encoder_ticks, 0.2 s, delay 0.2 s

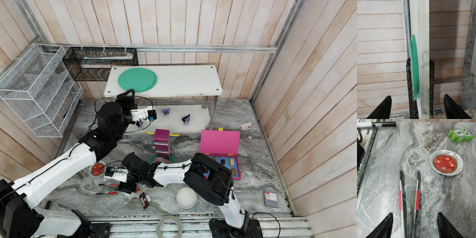R joints 64 118 70 6 -17 -17, 187 191 66, 6 77 -64, 100 -5 3, 59. L joints -34 80 65 7 -23 88, 413 106 357, 98 -18 -12, -11 4 -99, 69. Camera -118 -57 882, 63 -2 -78, -2 -100 1
2778,3386,2845,2120,1860,1856,59,1663,2957,2790,2133,1781,3048,69

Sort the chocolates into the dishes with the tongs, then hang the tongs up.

2789,3440,2857,2199,1837,1872,60,1663,2957,2790,2133,1781,3048,69
